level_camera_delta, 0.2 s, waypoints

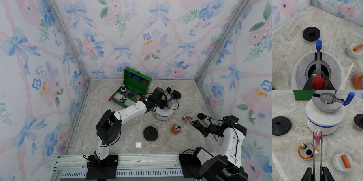R 389 721 286, -56 63 53, 64 -8 77, 20. L 217 694 453, 65 58 49, 60 0 -80, 18. Camera 902, 1 79 61, 100 -1 0

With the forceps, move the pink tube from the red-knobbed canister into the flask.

R504536478498498504497 L504518501502501497485
